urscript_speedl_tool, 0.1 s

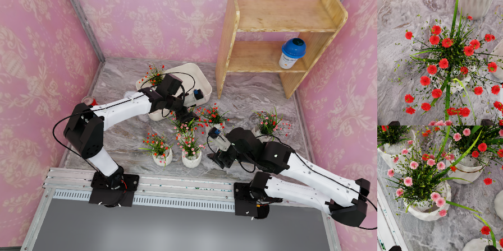R 108 720 298, -58 71 39, 55 -1 83, 66. L 37 734 480, 74 66 13, 17 1 -99, 65. Camera 902, 1 87 49, 100 -1 0

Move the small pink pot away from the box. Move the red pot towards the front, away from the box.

speedl(in_tool([0.012, -0.028, 0.014, 0.10, 0.00, -0.05]), a=5) # right
rq_move(71) # right
speedl(in_tool([0.000, 0.000, 0.000, -0.04, 0.02, -0.03]), a=5) # left
rq_move(72) # left
